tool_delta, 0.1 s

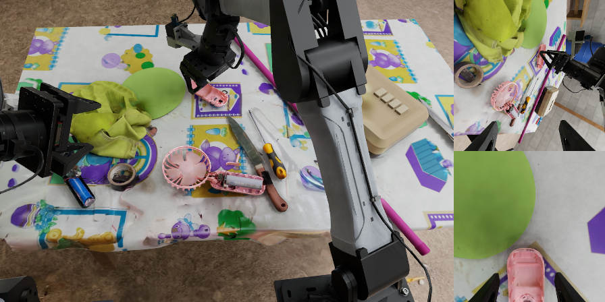R -27 540 568, -23 97 11, 62 6 78, 60. L -184 403 321, 47 61 64, 25 -78 57, 65. Camera 570, 5 82 58, 100 -6 0

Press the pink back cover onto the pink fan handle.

R497499508501499500501 L500500500500500500501
